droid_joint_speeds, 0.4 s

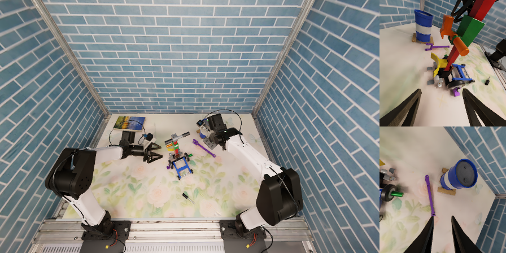R joints 21 91 73 -38 8 -28, 394 -182 163, 56 7 -82, 61 -71 36, 32. L joints -8 107 53 0 63 33, 353 101 87, 14 -92 -36, -92 -25 29, 73. Camera -53 -58 801, 64 -1 -77, -1 -100 1

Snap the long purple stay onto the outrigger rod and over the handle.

[-0.06, 0.67, 0.62, -0.53, -0.14, -0.08, 0.65, 0.02, 0.13, -0.28, 0.51, 0.09, 0.23, 0.18]
